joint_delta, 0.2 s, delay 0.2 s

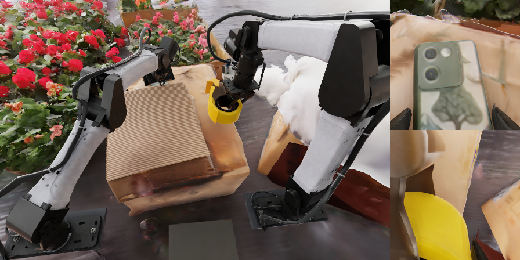R joints 16 108 87 -69 1 2, 339 -213 341, 0 -1 -100, 25 -97 1, 30. L joints -29 162 150 -50 -28 -40, 589 74 259, 60 21 -77, 32 -95 -1, 83. Camera -77 -1 790, 57 -11 -82, -11 -99 5

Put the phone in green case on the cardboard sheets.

R500477518498500505470 L500443481532482508460
